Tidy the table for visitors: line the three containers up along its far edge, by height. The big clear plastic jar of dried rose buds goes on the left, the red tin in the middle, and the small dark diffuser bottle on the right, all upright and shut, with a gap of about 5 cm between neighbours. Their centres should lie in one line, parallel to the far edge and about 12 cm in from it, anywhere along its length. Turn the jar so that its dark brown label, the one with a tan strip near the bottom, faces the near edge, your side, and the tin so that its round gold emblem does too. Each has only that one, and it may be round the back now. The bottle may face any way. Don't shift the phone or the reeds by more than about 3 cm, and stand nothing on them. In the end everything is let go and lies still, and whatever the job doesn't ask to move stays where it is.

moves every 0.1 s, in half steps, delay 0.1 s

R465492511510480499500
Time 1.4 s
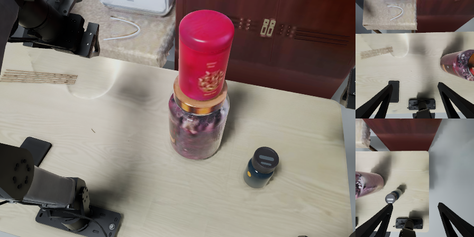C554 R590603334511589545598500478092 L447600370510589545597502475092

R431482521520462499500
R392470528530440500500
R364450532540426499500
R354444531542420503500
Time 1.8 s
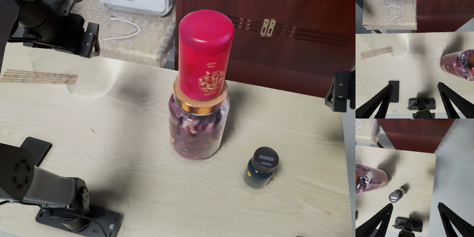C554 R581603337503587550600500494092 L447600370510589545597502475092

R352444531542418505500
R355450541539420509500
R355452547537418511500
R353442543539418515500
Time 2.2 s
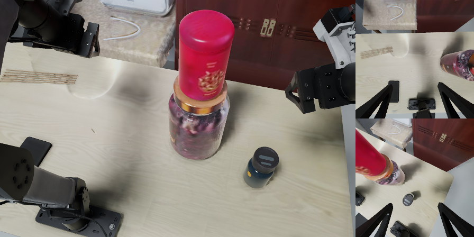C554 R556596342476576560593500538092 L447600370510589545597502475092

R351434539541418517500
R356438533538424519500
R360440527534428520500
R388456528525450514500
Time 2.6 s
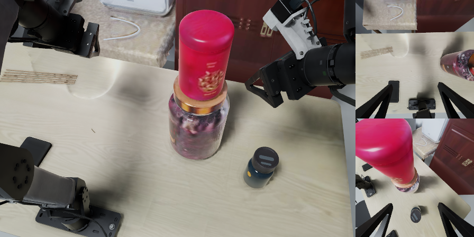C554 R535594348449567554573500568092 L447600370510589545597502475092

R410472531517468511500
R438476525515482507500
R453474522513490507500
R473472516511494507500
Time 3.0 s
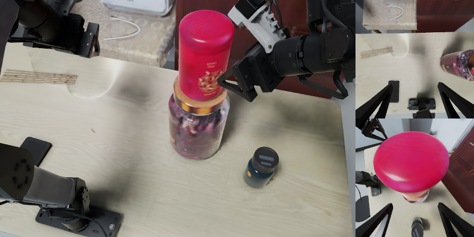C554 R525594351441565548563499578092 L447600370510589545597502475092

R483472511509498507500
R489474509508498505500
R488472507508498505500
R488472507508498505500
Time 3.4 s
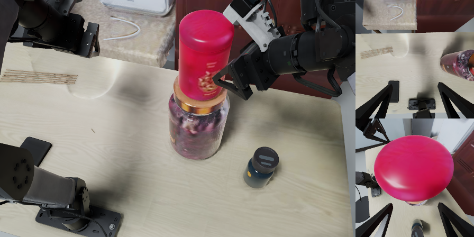C554 R524594351441565548563500578092 L447600370510589545597502475092

R488472507508498505500
R490476507508498505500
R492484503506498504500
R494492500
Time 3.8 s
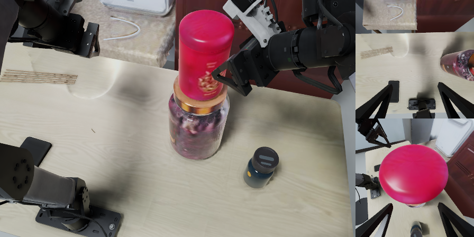C554 R523591353440562550563497578092 L447600370510589545597502475092

R494494498
R496496498
hold
hold
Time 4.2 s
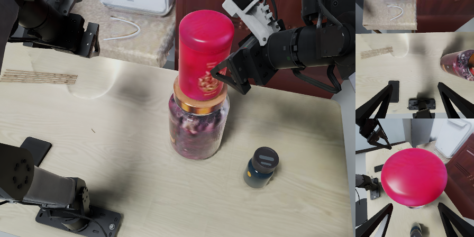C554 R522591353439561551562497578092 L447600370510589545597502475092

hold
R489504519500502500500
R477508540502506500500
R473504544504506500500
R479500540504506498500
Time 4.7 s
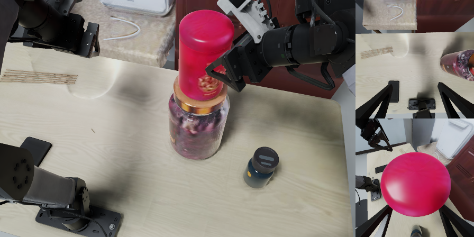C554 R518591356438561549561499579092 L447600370510589545597502475092

R488494533506508498500
R492492527506508498500
R492498527504508496500
R490500529504508496500
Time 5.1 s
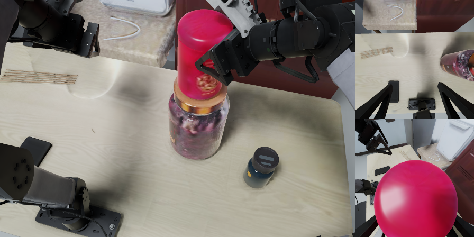C554 R515591358437560550561498579092 L447600370510589545597502475092

R490500529504508496500
R490502529504508496500
R490504527502508496484
R488510525498506494484
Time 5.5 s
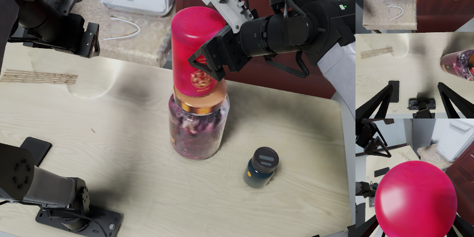C554 R512591361437560550562498579092 L447600370510589545597502475092

R491514517494504494485
R496516506489504493490
R504504498492504495490
R510490493494502496490
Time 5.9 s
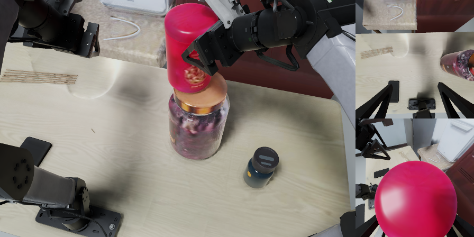C554 R509591363437560549561499579092 L447600370510589545597502475092

R509474491498502496490
R510458493502502498490
R508462495
R508474495
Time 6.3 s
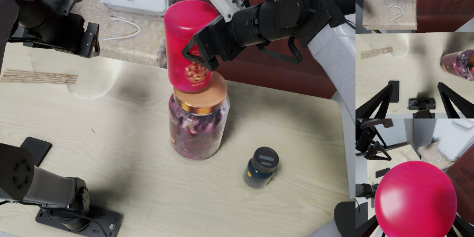C554 R509586363438561548561500579092 L447600370510589545597502475092

R508490495
R508494497
R506490500
R506488500
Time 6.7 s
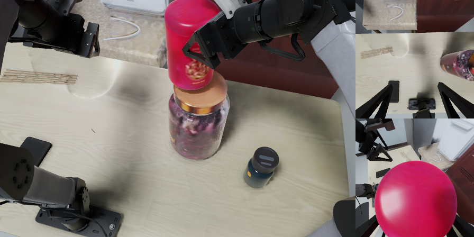C554 R510587362438562548561500579092 L447600370510589545597502475092

R506488502
R506490502
R504494502
R504496502
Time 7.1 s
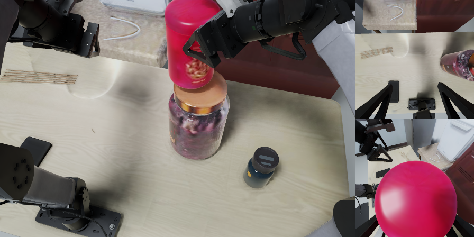C554 R510586362438562549561500579092 L447600370510589545597502475092

R504496500
R502496500
R502496500
R502496500
R502496500
R502496500
R502496500
R502496498
R500496498
R523498516498512498490
R547500533496526496490
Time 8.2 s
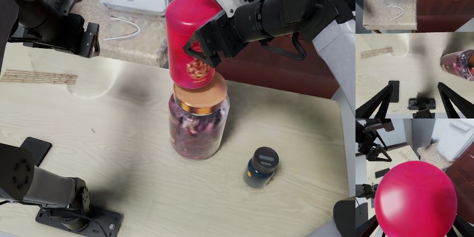C554 R510586362439562549562499578092 L447600370510589545597502475092

R574494551496538496490
R595498565492550497490
R609496586494558500490
R614496602498562502490
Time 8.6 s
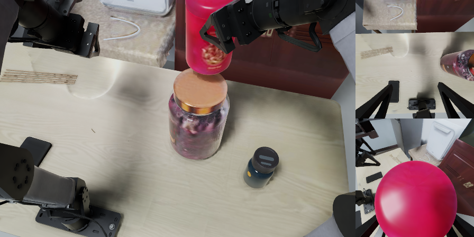C554 R521580368448560561574496567092 L447600370510589545597502475092

R619506593504560504490
R621514583508558503490
R602546571510546505490
R583572560514536505490
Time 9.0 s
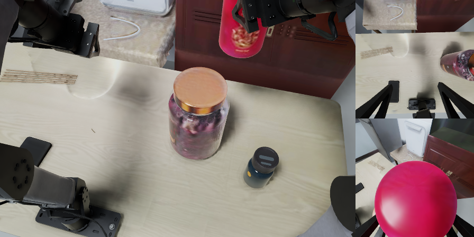C554 R541584381470561573591496541092 L447600370510589545597502475092

R549592536514518505490
R524590522521504506490
R513584519525500506490
R511582517526498504490
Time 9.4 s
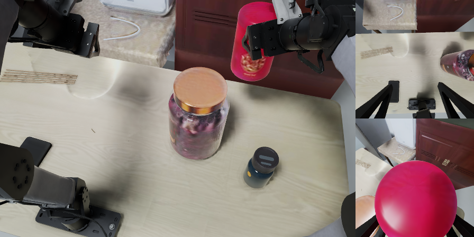C554 R548605382475564572594498534092 L447600370510589545597502475092

R512596523522498504490
R514616525516498503490
R514612521514498503490
R513604517512498501490
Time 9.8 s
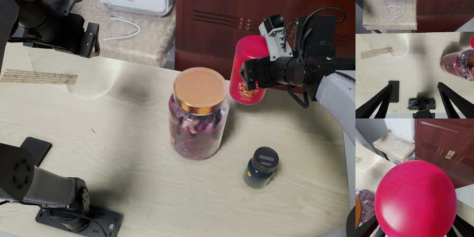C554 R550627381475565572594500533092 L447600370510589545597502475092

R509586515512498501490
R507576514510500501490
R503554512508500501490
R501536512508500501490
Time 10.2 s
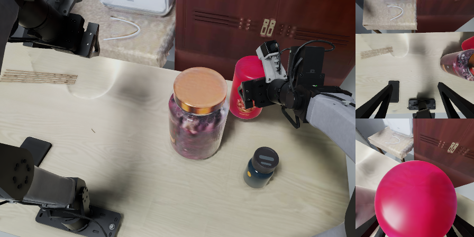C554 R552642380476564573595499532092 L447600370510589545597502475092

R501526514508500501490
R501528510506500502490
R501536508
R502540504
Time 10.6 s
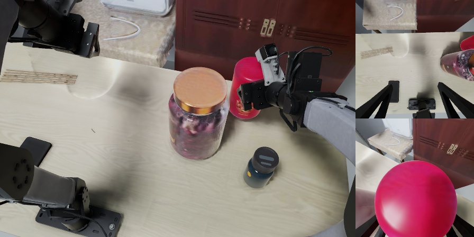C554 R552643381476562575595498532092 L447600370510589545597502475092

R502536504
R500528502
R500524502
R502522502
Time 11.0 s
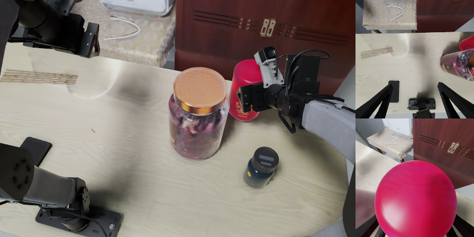C554 R552644381476562575595498532092 L447600370510589545597502475092

R502524502
R502524500
R502522500
R500512502
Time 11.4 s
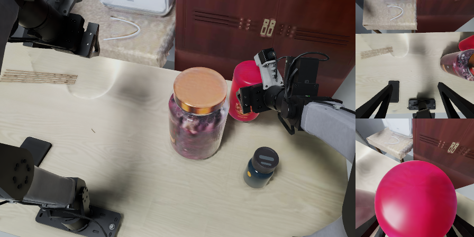C554 R552647381476563574595499532092 L447600370510589545597502475092

hold
hold
hold
hold
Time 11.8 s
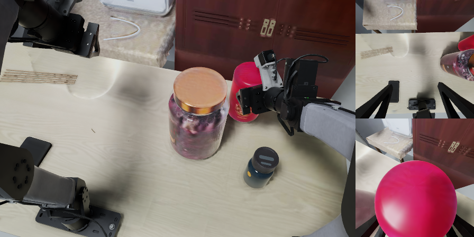C554 R552647382476562575595499532092 L447600370510589545597502475092

hold
hold
hold
R500502498500500500514
hold
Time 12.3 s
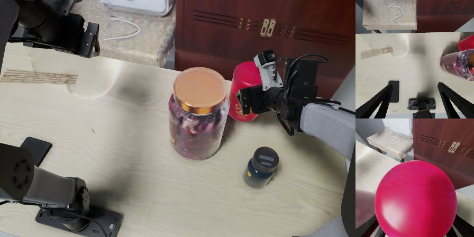C554 R552647382475562575595499532092 L447600370510589545597502475092

hold
R502506496
R501510492
R504514474492500499500
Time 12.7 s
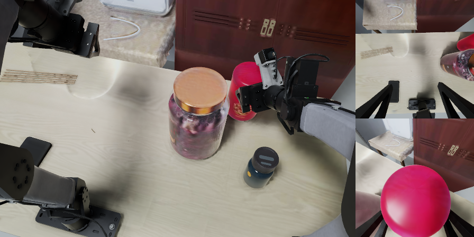C554 R552646383475559577595498533092 L447600370510589545597502475092

R507514457490498499500
R511512439490498499500
R513502431492496499500
R509502403488490501500
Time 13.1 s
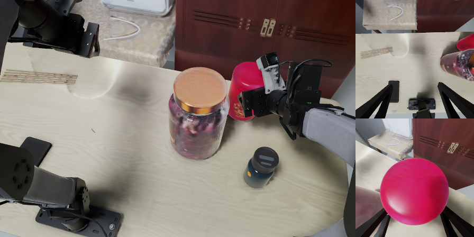C554 R554646379475559576595499532092 L447600370510589545597502475092

R503510377480482501500
R504494361480472500500
R501472359482462497500
R501470356484456497500
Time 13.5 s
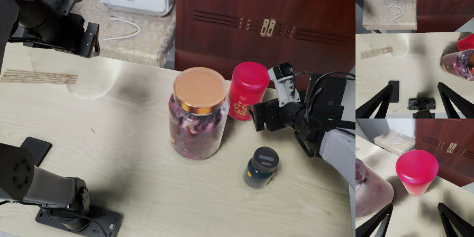C554 R558641365471559576593498537092 L447600370510589545597502475092

R497480350480452498500
R493484352482452497500
R487482357486450497500
R477514355484452507500
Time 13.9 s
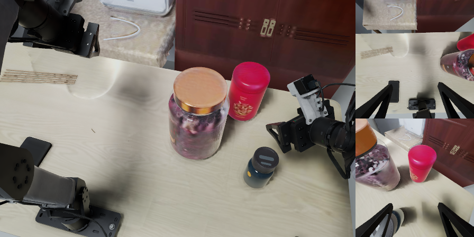C554 R564635348464561570586493550092 L447600370510589545597502475092

R469542354481452515500
R464556372487458519500
R458558391494462523500
R453566413502468522500
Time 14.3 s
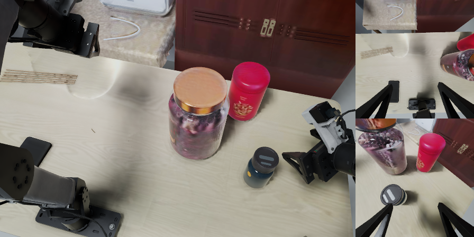C554 R568639333457563564578491562092 L447600370510589545597502475092

R459568433507474519500
R454570445508478521500
R450568454504482526500
R453550465504486524500
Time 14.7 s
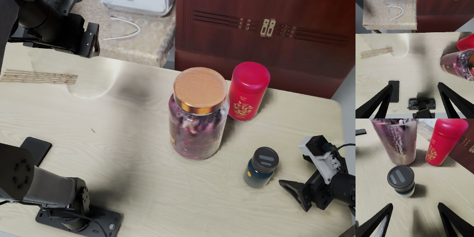C554 R566654323447559561572494569092 L447600370510589545597502475092

R460534475504488522500
R469512484505492516500
R471500486501494516500
R471492486499498516500
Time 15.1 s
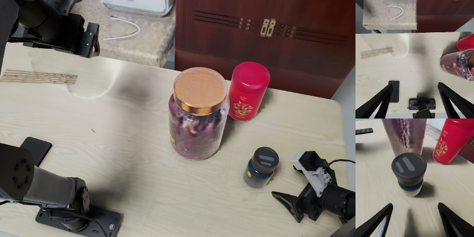C554 R565659322443556560569492572092 L447600370510589545597502475092

R471490486495498518500
R469490484494498521500
R469490484494498521500
R471492482492500521500
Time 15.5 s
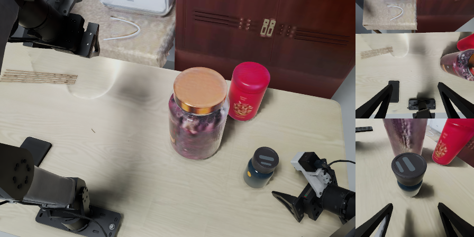C554 R565659322443556561568490572092 L447600370510589545597502475092

R471492482490500521500
R475494482489500519500
R479494486489500515500
R483496487491500511500
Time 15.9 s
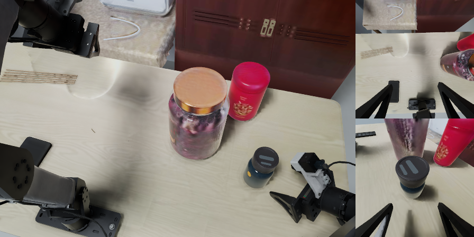C554 R562658321440553560569495573092 L447600370510589545597502475092

R487496491495500508500
R492498495496500504500
R496500496
R500500500
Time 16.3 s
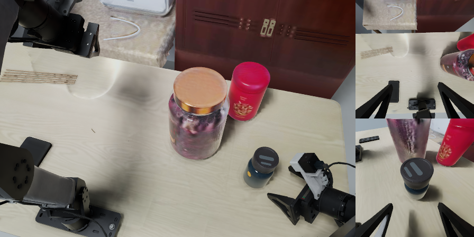C554 R561658320438552559569499573092 L447600370510589545597502475092

hold
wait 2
R498510522506504496500
R493518545512506495500
R490532555509506489500
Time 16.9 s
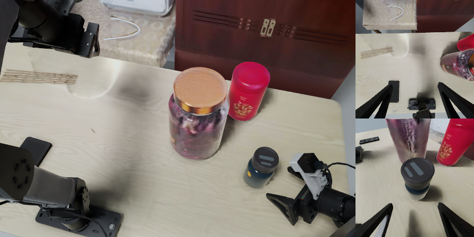C554 R559659320438552559569501572092 L447600370510589545597502475092

R499536562509506485500
R503526562509508485500
R502518560509508487500
R502506554509508487500
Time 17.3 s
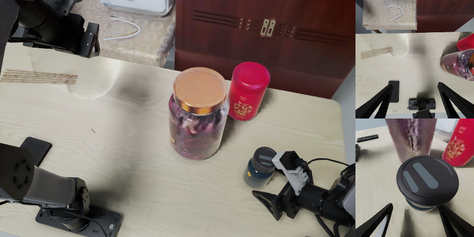C554 R553664324437552558568501573092 L447600370510589545597502475092

R502498548507506489500
R509492539509504491500
R514490531509504491500
R516494527509504491460
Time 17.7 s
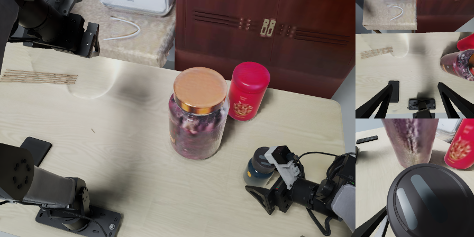C554 R550665327437552557568503573092 L447600370510589545597502475092

R516494525509502491460
R514494523509502489479
R514494521509500491490
R514494521507500491490
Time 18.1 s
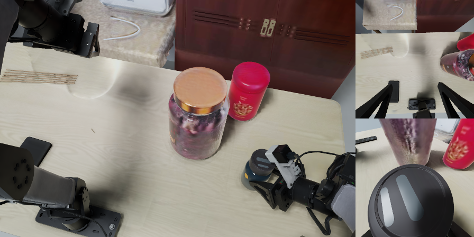C554 R551665328437552558569502573063 L447600370510589545597502475092

R514496521507500491490
R513482519507500491490
R511470517507500491490
R511456515508500493490
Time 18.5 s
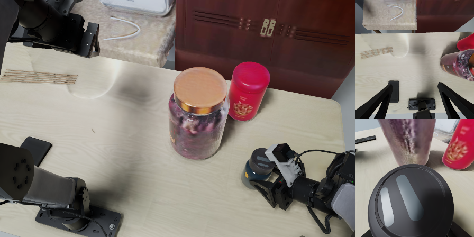C554 R551665329438553558569501573063 L447600370510589545597502475092

R505442510508500495490
R498448506506498502490
R494460502504498504490
R492474499502496506490
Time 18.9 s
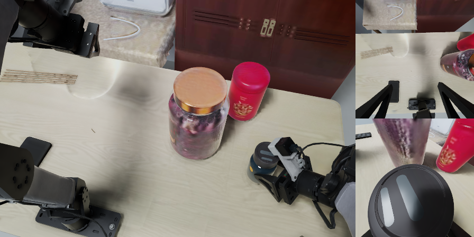C554 R554660331442555560570496572063 L447600370510589545597502475092

R492478501504496506490
R494476504506496506490
R496474506508496503490
R496476506508496503490
